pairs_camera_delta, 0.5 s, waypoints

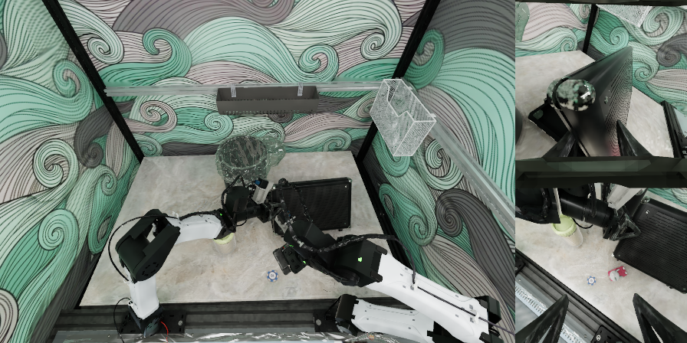R 87 209 653, -34 12 93, 81 -45 36, 88. L 72 118 853, 85 -14 50, 52 35 -78, 49. Camera 868, -2 -65 -76

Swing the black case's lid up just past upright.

R: grip=+1 | L: position x=+0 y=-2 z=-32 rotation rx=+13.6 ry=+0.3 rz=+4.1 grip=-5
